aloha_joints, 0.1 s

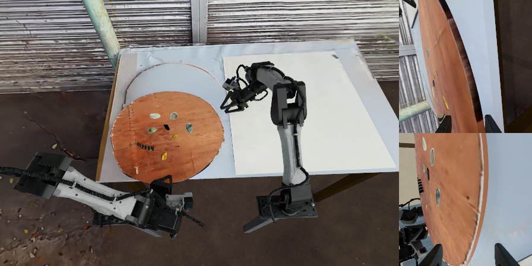R joints 7 147 120 -83 -57 -25, 410 -106 54, -29 81 -51, 20 -47 -86, 50. L joints -107 64 21 -43 -56 1, 92 129 64, 78 -28 -56, -55 13 -82, 33. Camera -151 24 860, 48 -1 -88, -4 -100 0
[-1.872, 1.119, 0.365, -0.747, -0.972, 0.019, 0.35, 0.128, 2.559, 2.095, -1.447, -0.995, -0.429, 0.54]

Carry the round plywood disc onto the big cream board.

[-1.864, 1.110, 0.407, -0.818, -0.992, 0.071, 0.34, 0.152, 2.623, 2.107, -1.460, -0.995, -0.452, 0.53]
